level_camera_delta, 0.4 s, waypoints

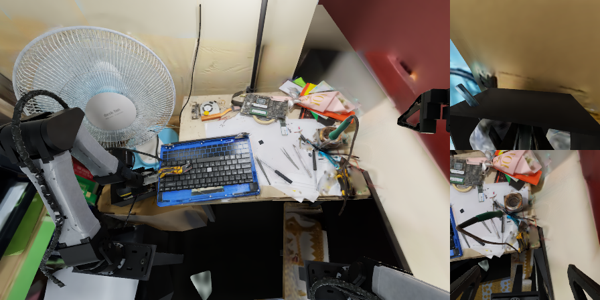R 366 283 214, 7 88 46, 99 -1 -12, 93. L -356 766 284, 10 97 24, 26 21 -94, 14. Camera 590, -3 86 50, 100 4 0

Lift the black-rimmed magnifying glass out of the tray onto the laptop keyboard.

R500500500 L502491490501500500486
